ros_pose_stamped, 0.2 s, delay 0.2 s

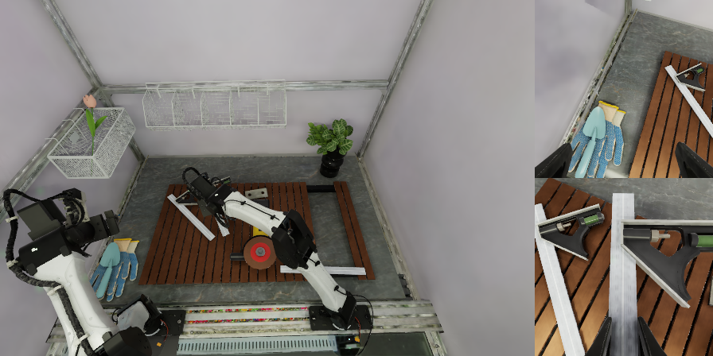R 382 137 117, 54 25 -80, 42 -91 0, 25. L 217 426 270, 66 23 -72, 34 -94 0, 94. Camera -123 -64 883, 63 -2 -77, -3 -100 0
right_pose: {position: {x: 0.3819, y: 0.1367, z: 0.1169}, orientation: {x: -0.927, y: -0.204, z: -0.308, w: 0.066}}
right_gripper: {position: 0.0247}
left_pose: {position: {x: 0.2172, y: 0.4264, z: 0.2697}, orientation: {x: -0.913, y: -0.159, z: -0.371, w: 0.063}}
left_gripper: {position: 0.0939}

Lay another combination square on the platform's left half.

right_pose: {position: {x: 0.4141, y: 0.1450, z: 0.0920}, orientation: {x: -0.905, y: -0.151, z: -0.394, w: 0.060}}
right_gripper: {position: 0.0141}
left_pose: {position: {x: 0.2171, y: 0.4264, z: 0.2696}, orientation: {x: -0.913, y: -0.159, z: -0.371, w: 0.063}}
left_gripper: {position: 0.0940}
